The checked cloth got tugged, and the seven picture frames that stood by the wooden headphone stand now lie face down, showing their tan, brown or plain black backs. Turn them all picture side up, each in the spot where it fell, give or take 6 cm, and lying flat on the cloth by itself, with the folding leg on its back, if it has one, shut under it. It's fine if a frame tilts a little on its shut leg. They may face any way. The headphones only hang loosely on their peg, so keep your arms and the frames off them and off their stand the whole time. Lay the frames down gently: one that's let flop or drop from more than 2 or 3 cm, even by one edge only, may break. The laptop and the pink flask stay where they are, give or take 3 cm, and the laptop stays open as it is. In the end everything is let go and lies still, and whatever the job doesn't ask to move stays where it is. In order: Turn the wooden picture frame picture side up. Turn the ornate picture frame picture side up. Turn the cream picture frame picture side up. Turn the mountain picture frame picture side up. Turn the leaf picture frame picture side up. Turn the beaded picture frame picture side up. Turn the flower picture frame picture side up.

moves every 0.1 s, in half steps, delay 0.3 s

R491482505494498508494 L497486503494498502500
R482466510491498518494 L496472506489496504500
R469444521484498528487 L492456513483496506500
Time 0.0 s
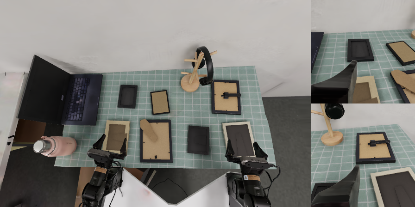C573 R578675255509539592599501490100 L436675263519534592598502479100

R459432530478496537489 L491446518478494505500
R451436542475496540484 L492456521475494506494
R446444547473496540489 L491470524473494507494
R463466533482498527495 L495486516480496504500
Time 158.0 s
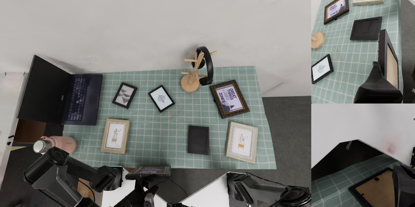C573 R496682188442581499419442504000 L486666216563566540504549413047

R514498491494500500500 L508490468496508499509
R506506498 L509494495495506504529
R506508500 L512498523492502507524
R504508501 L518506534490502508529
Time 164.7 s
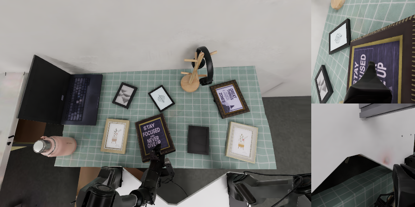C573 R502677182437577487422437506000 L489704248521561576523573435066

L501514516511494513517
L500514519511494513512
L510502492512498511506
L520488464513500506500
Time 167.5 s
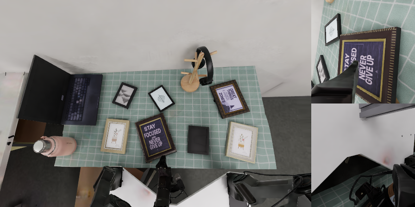C573 R502677182437577487422437506000 L495705232509561579521576439096

hold
hold
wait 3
R499496517500506500514 L497502503498508507500
R497492535500514500506 L494506506496518512500
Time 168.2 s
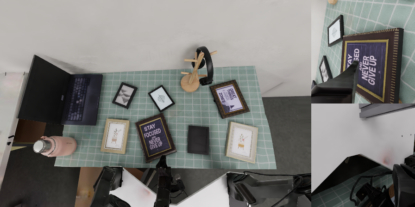C573 R502677182437577487422437506000 L495704233509559580520577440096

R496488558500522500500 L490510509494528521489
R497486573497530499500 L487514513492536526489
R497484579497532499508 L487516513493540530487
R497486581497534499508 L489518512494542532493
R493484582499534496509 L493518511496542533489
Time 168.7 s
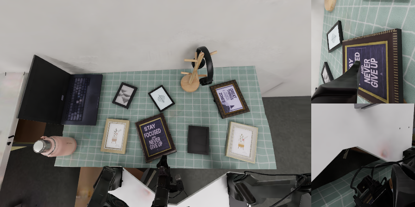C573 R501675190435576494424436512002 L495704233515562577506577437086

R490482583499536496505 L499518509496542533492
R483478583498536494508 L507516508500540532487
R479478583498536494506 L513514506502538531491
R482482561499526496500 L510512505502528525500
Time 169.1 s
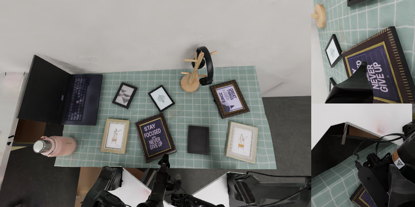C573 R501674204438578507426438526014 L495705235521566572479575437072

R482490561499524492506 L516510505503524522490
R479494570499526490506 L527506504505524522490
R477494571499528490500 L531506505507524521495
R478498573498528488506 L535508505509524522490
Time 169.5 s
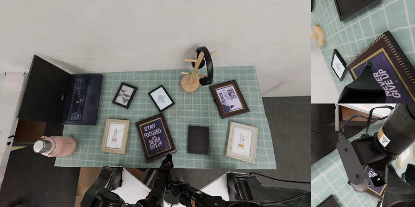C573 R499671216442579517430440538022 L497706236524568569458572444059

R480502578498528486506 L539508508510522524490
R480504585497528484500 L543508509512522523495
R485502556497520491500 L528508508510514518500
R489508556494518489506 L527506510512514517490
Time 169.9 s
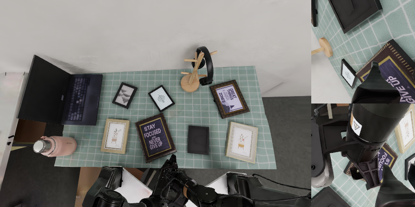C573 R495671229451583526432445548030 L503705237527567569444569454045

R492512566492522488506 L530502513513514521490
R493516580491526484500 L537500515516516522495
R495512556492520490500 L525502513513512519500
R504516556491520490507 L521502512513512519489
